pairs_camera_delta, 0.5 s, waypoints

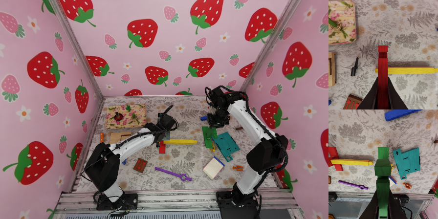R 273 98 811, -3 59 81, 100 0 3, 16. L -15 144 863, 5 14 99, 100 0 -5, 16. Camera 893, 0 -63 -78

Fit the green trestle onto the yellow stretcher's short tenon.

R: position x=-27 y=+32 z=+33 rotation rx=-3.3 ry=+2.2 rz=+1.1 grip=-16 | L: position x=-3 y=+1 z=+1 rotation rx=-0.5 ry=+1.1 rz=-1.1 grip=-16
